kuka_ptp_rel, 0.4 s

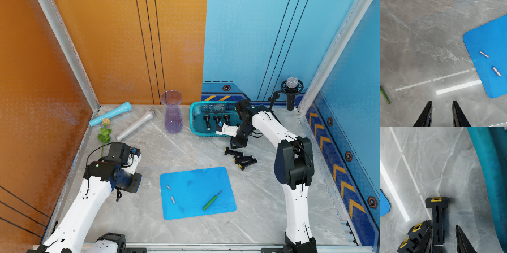R joints 15 131 114 -64 -11 -55, 454 -152 61, 9 23 -97, 94 -33 1, 29. L joints -8 63 52 -60 2 7, 228 265 132, 32 -9 -94, -26 -97 0, 27. Camera -132 55 900, 64 0 -77, 0 -100 1

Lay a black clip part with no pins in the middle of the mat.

R: PTP_REL {A1 -0.01, A2 0.04, A3 0.06, A4 0.03, A5 -0.02, A6 0.02}
R: GRIP(30.4)
L: PTP_REL {A1 -0.11, A2 0.03, A3 0.05, A4 -0.03, A5 0.07, A6 0.13}
L: GRIP(27.2)
